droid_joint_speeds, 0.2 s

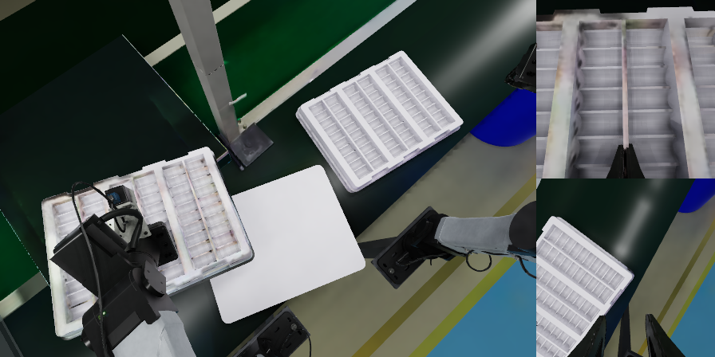R joints -65 84 88 -70 -1 -3, 182 -490 247, 24 -33 -91, -81 -59 0, 37. L joints 3 77 62 -46 4 22, 329 269 174, 50 2 -86, -17 -98 -12, 4. Camera 169 97 733, 22 -14 -96, -54 -84 0

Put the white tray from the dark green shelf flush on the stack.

[0.00, 0.00, 0.00, 0.00, 0.00, 0.00, 0.59, -0.41, -0.49, -0.50, 0.08, -0.18, -0.27, 1.00]
